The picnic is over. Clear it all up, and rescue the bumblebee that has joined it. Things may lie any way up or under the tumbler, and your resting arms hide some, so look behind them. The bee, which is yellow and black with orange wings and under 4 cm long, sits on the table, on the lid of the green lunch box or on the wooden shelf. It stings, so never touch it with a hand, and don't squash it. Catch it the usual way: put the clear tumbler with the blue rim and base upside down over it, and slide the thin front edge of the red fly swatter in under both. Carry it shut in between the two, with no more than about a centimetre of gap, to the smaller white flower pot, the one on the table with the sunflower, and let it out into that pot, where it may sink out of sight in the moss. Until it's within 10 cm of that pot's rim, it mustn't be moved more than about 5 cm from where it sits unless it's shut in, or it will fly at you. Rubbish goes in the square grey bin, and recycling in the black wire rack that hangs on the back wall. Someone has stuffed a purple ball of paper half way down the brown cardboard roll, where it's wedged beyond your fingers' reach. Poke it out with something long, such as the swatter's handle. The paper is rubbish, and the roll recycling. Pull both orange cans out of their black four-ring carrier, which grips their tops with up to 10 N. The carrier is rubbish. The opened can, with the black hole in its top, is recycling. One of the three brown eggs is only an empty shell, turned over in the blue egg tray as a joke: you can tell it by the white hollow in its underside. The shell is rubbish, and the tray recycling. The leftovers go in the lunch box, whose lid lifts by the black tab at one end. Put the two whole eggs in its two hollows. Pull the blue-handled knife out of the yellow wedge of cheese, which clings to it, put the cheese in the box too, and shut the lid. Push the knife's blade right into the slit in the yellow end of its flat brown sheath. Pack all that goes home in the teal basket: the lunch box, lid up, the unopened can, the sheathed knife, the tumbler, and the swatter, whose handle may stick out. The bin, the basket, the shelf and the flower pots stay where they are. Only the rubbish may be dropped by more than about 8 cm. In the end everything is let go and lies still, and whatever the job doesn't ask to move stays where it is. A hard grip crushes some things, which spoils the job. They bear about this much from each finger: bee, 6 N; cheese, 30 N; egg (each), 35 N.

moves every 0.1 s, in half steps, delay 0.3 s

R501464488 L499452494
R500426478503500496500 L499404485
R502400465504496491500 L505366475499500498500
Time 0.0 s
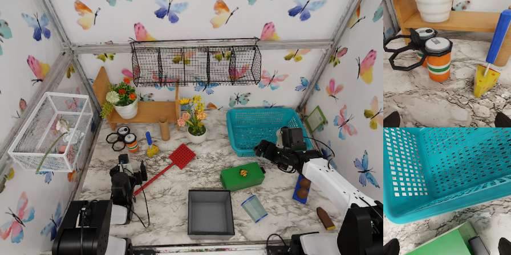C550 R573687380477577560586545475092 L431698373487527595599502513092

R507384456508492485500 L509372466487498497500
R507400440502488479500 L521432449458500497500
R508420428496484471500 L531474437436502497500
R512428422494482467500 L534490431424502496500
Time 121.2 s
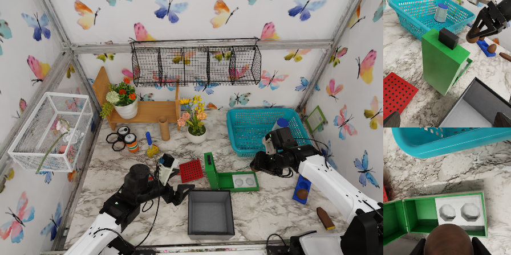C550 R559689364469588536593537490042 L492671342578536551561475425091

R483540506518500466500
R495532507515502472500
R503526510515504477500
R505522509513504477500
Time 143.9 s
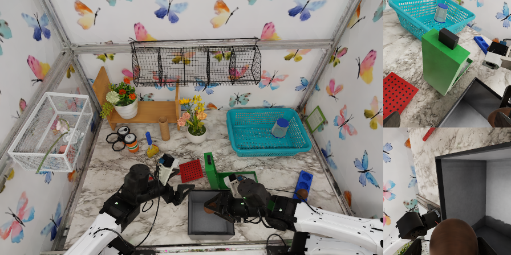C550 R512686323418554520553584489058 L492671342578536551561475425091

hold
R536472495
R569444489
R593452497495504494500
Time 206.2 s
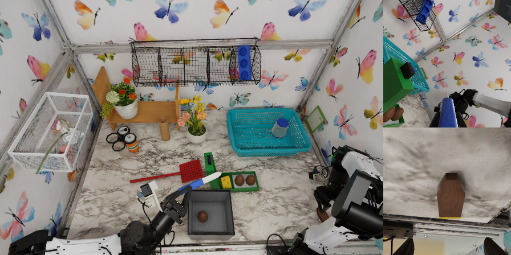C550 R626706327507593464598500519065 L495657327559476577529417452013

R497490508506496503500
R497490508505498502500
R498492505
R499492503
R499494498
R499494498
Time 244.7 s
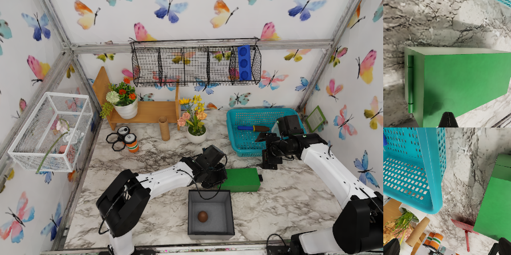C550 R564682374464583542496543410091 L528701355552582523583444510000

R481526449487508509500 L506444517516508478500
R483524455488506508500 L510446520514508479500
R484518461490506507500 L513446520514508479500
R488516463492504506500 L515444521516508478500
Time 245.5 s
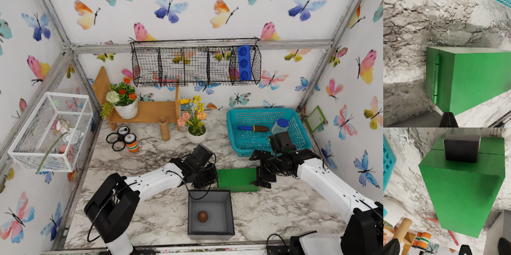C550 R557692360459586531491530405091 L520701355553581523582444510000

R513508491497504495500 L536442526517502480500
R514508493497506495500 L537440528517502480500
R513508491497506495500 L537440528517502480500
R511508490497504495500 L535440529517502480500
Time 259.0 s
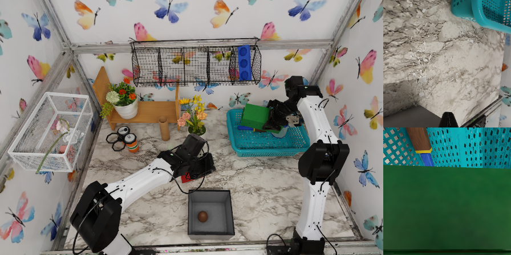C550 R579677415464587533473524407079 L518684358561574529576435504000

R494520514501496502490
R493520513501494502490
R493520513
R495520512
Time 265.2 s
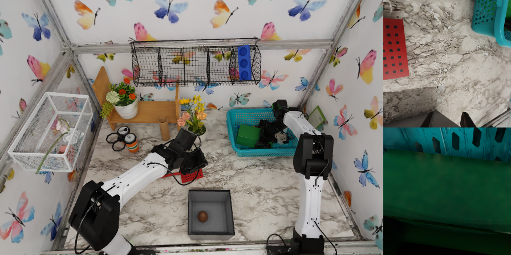C550 R579714418464591522473512404089 L507686364551580532581443513026

L418494524500486522500
L406494531501482524500
L421498525499484521500
L422502522498484521500
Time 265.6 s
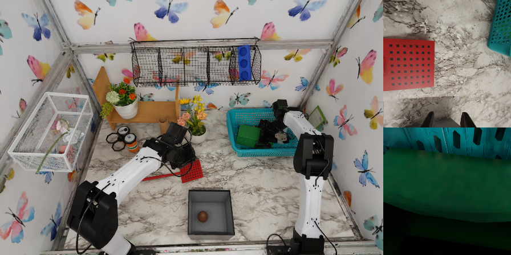C550 R579714418464590522473513404089 L494684370541584536585451520026

L418504524497484524500
L406506531498482526500
L421506525496486522500
L420506523496486522500
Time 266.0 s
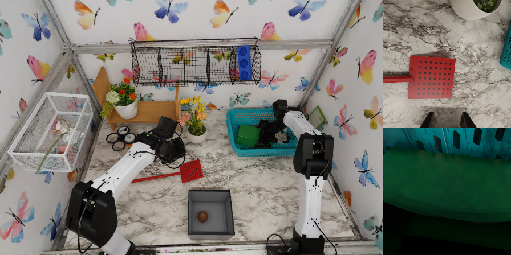C550 R579714418464590522473513404089 L484683374532586539586457526026

L416506525497484524500
L405506529496482527500
L419506522497484524500
L419504522497484524500
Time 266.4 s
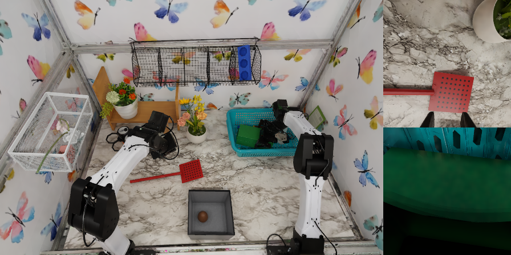C550 R579714418464590522473513404089 L473683380521589541587465534026

L416504521495484525500
L404502527495480525500
L416504521494484523500
L415504519494484523500
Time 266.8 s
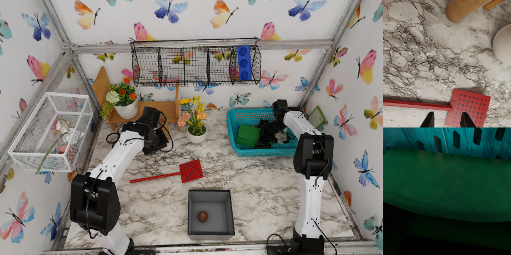C550 R579714418464590522473513404089 L460683385507591541587474542026

L413504520495484525500
L403502525496480527500
L419502517494484523500
L419500517494484523500
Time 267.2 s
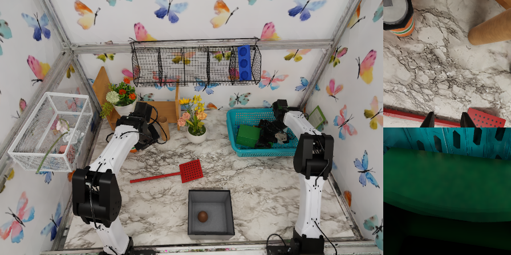C550 R579714418464590522473513404089 L450683390497591541585481548026

L415500519494484523500
L404500523493480526500
L418502515494482523500
L427502511493484522500
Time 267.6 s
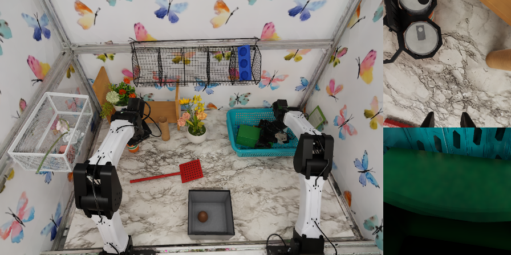C550 R579714418464590522473513404089 L439683395486591539583489555026

L436502506492486520500
L437498508494486519500
L439502504493488517500
L448502500494490514500
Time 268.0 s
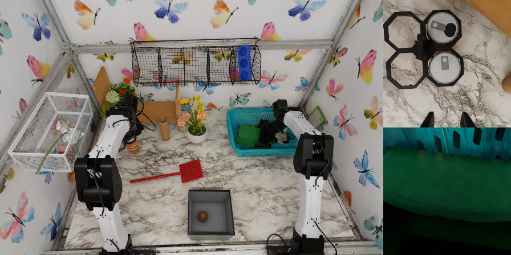C550 R579714418464590522473513404089 L427683400475589537578497562026

L456502498494490514500
L462502497495492512500
L465502498495492512500
L467502497495492512500
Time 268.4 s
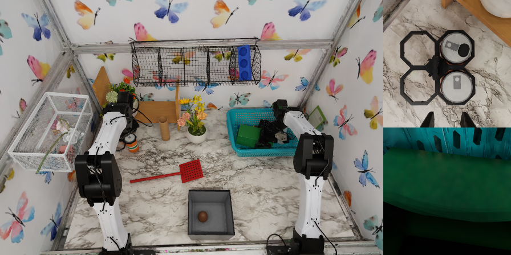C550 R579714418464590522473513404089 L421683402469588535576501565026

L478500496497494506500
L488500495497496504500
L492500493
L492500493
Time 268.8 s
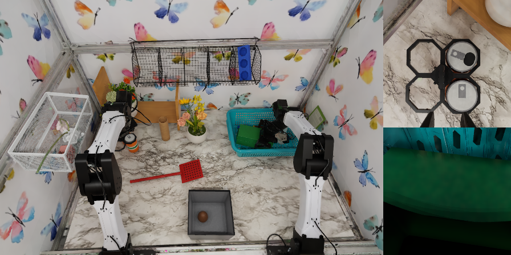C550 R579714418464590522473513404089 L419683403466587535575502567026

L492500493
L492500493
L492500493
L492500493
L491500496
L492500497
L495500498
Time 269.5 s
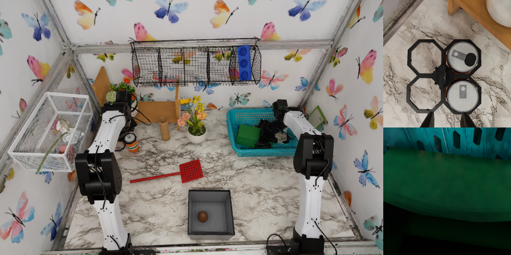C550 R579714418464590522473513404089 L418683403466588534574503567026

L495502498
L497504499
hold
hold
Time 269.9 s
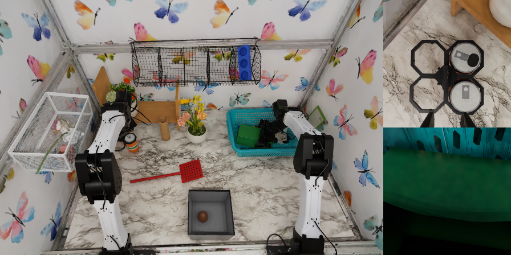C550 R579714418464590522473513404089 L418682402464587534574504567026

hold
L493530508499502498500
L483558515498504496500
L478578523498506496500
L486564521498508496500
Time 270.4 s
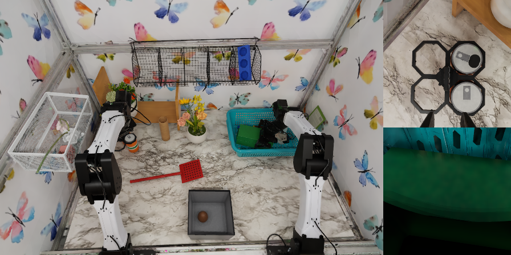C550 R579714418464590522473513404089 L417682402464587534574504568026

L493550526503510496500
L499536528505510497500
L499530525504508495500
L498536521503508496500
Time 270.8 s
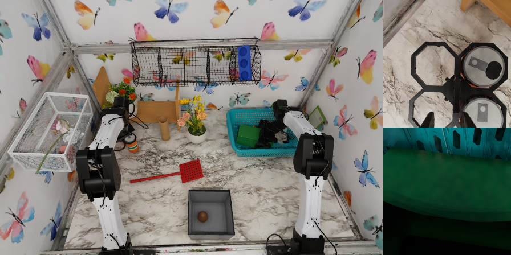C550 R579714418464590522473513404089 L413693404464588530573506568026

L498534519503508496500
L499530516503506496500
L501526515503506496500
L504522512501506497500
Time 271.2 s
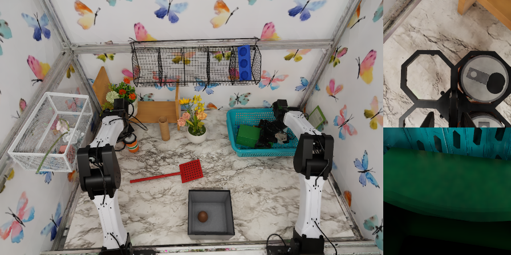C550 R579714418464590522473513404089 L411697406464588532573505568026

L506508508501506497500
L507496505502506499500
L507496505
L507498505
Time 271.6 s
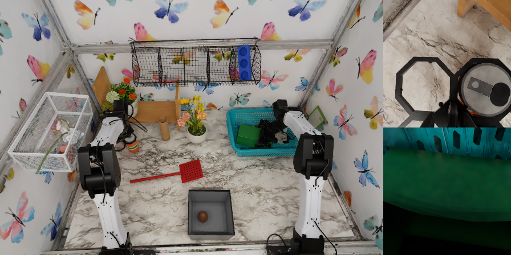C550 R579714418464590522473513404089 L410699408464587533573504568026

L507498505
L507498505
L507498505
L507496505
L507498505
L506498503
L506498503
L505498502
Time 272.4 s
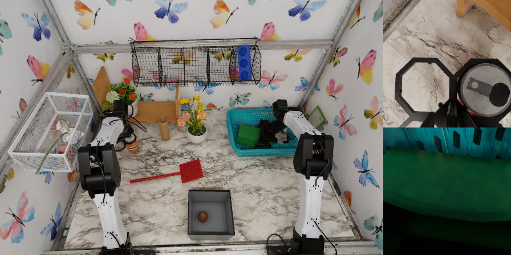C550 R579714418464590522473513404089 L410699408464587533574505567026

L504498500
hold
hold
hold
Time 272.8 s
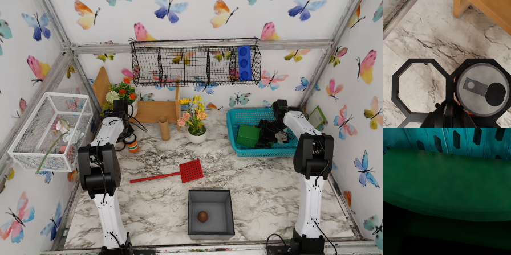C550 R579714418464590522473513404089 L410699409465587534575504566026

L499498498500498500474
L499498498500498500474
L499498498500498500490
L500500496498498501493
L498500496498498501493
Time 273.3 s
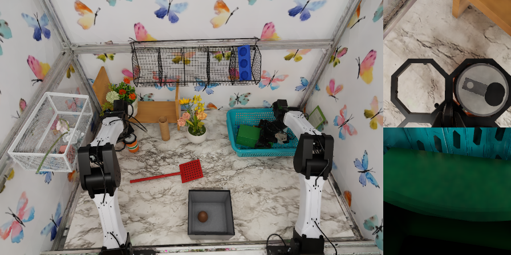C550 R579714418464590522473513404089 L411699409466587535575504566009

L498500496498498501493
R507458492 L497474495
R514416484499500503500 L500450496500500500493
R521390480502498499500 L500438496
R525378478506498495500 L501432502
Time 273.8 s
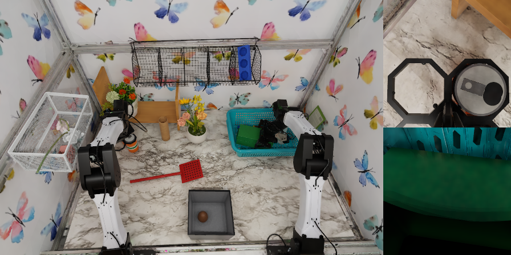C550 R579714418464591522473512404089 L411699409466587535575503566007

R520402474503496494500 L501436506507502501493
R486438460508486485500 L518438504509506500493
R459466451515478477500 L533440499508512498493
R457486459513480477500 L530442501508510498493
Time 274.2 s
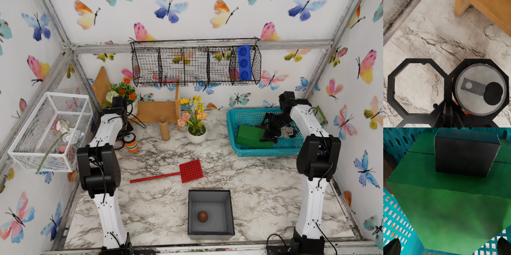C550 R583696416465590525472516405089 L411693407466589531575505566007

R445480472523476475500 L536438495510514497493
R447480485532474470500 L537436488510516497493
R448482473534474466500 L541430483511518499493
R442472471538472465500 L548432480511520499493
